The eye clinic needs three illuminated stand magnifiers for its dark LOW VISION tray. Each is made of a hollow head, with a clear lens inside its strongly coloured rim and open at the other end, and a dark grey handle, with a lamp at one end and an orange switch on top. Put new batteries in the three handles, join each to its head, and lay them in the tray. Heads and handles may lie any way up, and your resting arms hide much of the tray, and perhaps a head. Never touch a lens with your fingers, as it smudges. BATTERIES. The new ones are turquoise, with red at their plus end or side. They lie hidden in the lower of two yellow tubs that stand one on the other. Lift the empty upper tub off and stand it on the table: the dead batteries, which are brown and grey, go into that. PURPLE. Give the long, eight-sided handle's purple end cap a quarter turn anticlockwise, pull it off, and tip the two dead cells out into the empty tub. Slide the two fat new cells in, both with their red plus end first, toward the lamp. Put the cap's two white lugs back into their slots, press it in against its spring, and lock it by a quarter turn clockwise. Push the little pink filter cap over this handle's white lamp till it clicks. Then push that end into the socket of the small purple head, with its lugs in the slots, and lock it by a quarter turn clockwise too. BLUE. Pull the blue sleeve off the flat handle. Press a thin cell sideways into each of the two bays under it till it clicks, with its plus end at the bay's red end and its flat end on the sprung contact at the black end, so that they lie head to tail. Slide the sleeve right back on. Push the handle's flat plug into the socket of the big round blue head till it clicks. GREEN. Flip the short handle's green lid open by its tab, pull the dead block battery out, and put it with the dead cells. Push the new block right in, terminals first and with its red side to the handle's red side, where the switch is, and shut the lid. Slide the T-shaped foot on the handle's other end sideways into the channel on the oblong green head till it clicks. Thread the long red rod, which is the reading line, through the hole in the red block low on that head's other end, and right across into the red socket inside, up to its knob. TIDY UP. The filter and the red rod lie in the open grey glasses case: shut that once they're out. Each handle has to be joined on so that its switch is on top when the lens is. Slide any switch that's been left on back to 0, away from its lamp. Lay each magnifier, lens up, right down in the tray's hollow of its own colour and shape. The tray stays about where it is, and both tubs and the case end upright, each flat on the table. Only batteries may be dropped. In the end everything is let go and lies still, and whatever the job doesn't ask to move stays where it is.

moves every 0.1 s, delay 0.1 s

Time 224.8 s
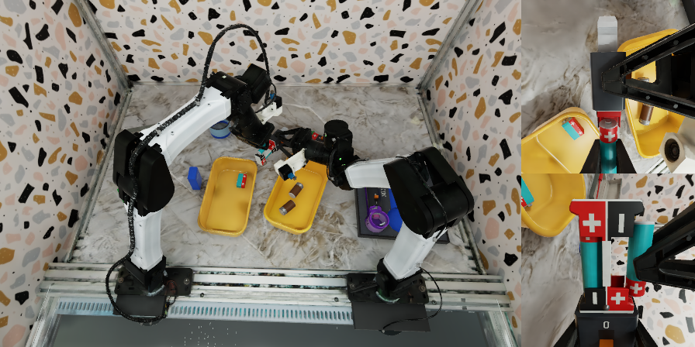C560 R509676381418527550480404518044 L502671371534594507577477441013

R498486503505501503490 L500512494496501503490
R498484504505501503490 L500514493496501503490
R498482504506501503490 L499517492495501504490
R498480505506501504490 L499519491494501504490
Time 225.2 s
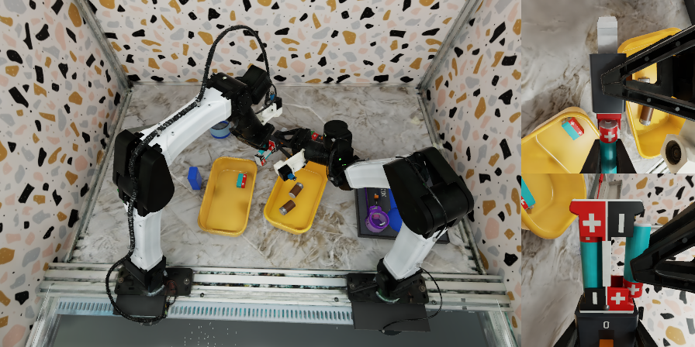C560 R509676380417527549480404518044 L502672371533594506577477441013

R498477506507501504490 L499519491494501504490
R498475507508501505490 L499521490493501505490
R497473507509501505490 L499523489493501505490
R497472507509501506490 L499523490493501505490
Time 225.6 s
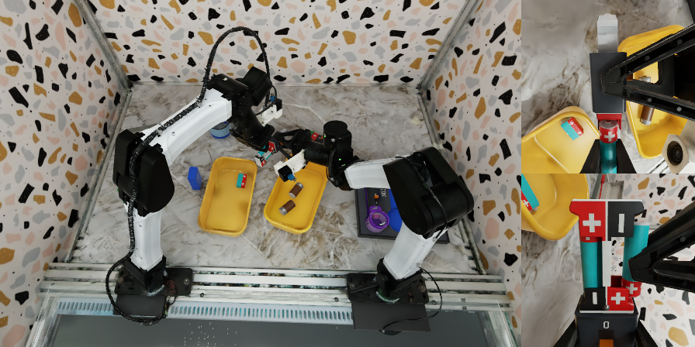C560 R509677380417528549479404519044 L502673370533594506577477441013

R497473508509501505490 L499522490493501505490
R497472508509501505490 L499520491493501505490
R499476508508501504490 L499517494494500504490
R500480507507502503490 L499515496495500503490
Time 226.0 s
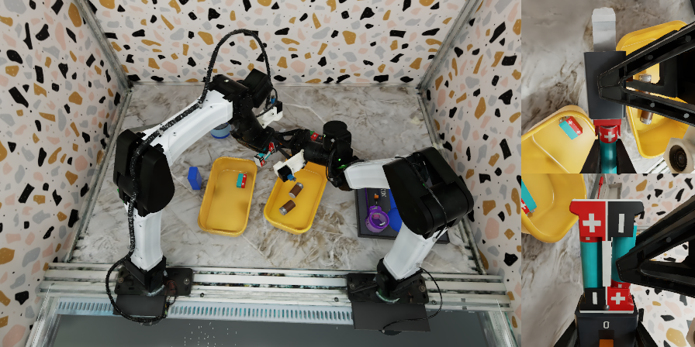C560 R509676380417527549480404518044 L502674369532595505577477441013

R500482507506502503490 L499513498496500503490
R500485506505502502490 L500510500497500502490
R501487506505502502490 L500508501498500501490
R501489506504502501490 L500505503499499501490
R502492506503502501490 L501503504500499500490
R502492505503502501490 L501503504
R502494505503502500490 L501500505501499500490
R502496505502502500490 L501497506502499499490
R503496505 L501497507
R502496505 L501497507
R502496505 L501497506
R502496505 L502497506
R503496505 L502497506
R503496505 L502497505
R502496505 L502497505
R502496504 L502497505
R502497503 L502498504
R502498503 L502499503
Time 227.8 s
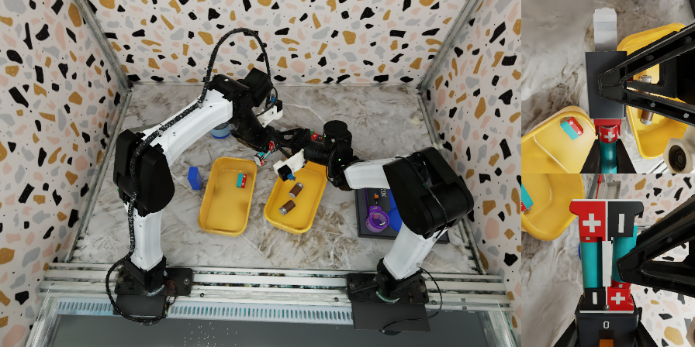C560 R509676380417526550480403517044 L502673370532595506577477441013

L502501502
L501501501
L501502501
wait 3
L501502500
L501502499
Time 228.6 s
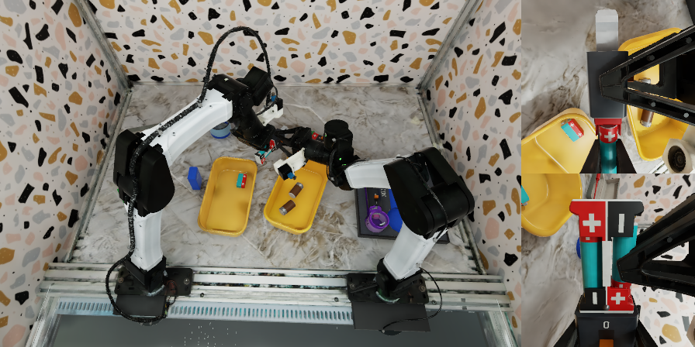C560 R509675381418525551480403516044 L503672371533594507577478441013

hold
L501502499
L501502499
hold
hold
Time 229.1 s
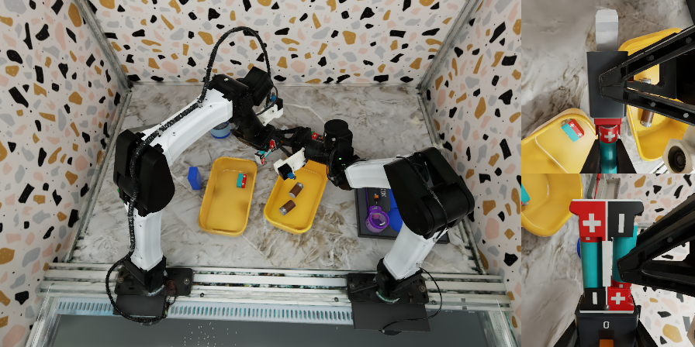C560 R509675381418526551480403517044 L503673371533594507577478441013

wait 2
L500501499499500500516
L500501499499500500516
L499500498499500500513
R499498499 L497502497
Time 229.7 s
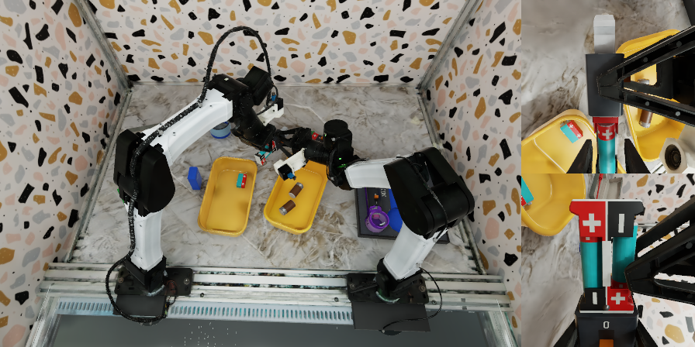C560 R509676381418527551479404518044 L503672371534594507577477441028

R499497499 L494499495498500502500
R499497500 L491495493497500503500
R499497500 L488487492498502503500
R499497499 L486480492498503503500
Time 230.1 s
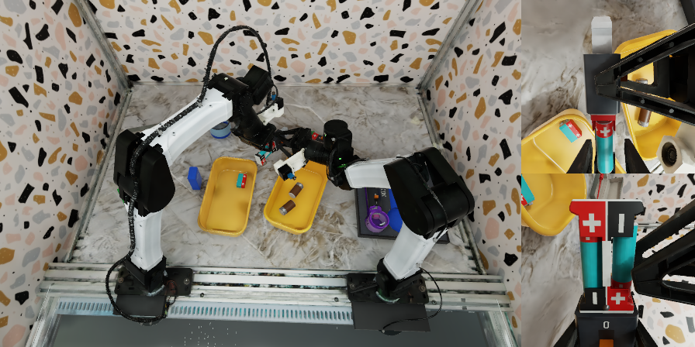C560 R510676381418527551479404518044 L503671371534594507577476441028

R499497499 L476480492501509502534
R499498499 L467481492504514502534
L448492488508524503519
L435496483512533503500
